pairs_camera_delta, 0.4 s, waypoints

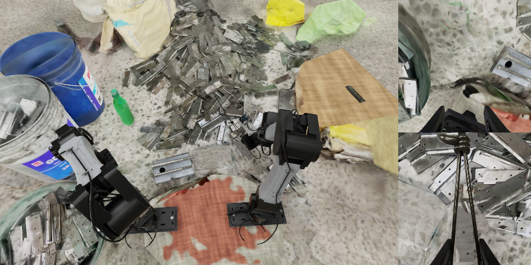R 222 32 976, -29 7 96, 83 -48 29, 33. L -333 144 744, 0 48 88, 77 -56 30, 50. Camera 959, 0 -51 -86

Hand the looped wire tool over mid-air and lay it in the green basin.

R: position x=-102 y=+7 z=-31 rotation rx=-0.1 ry=-14.6 rz=-21.6 grip=-33 | L: position x=+134 y=-96 z=+34 rotation rx=-2.3 ry=-11.8 rz=-19.1 grip=+1
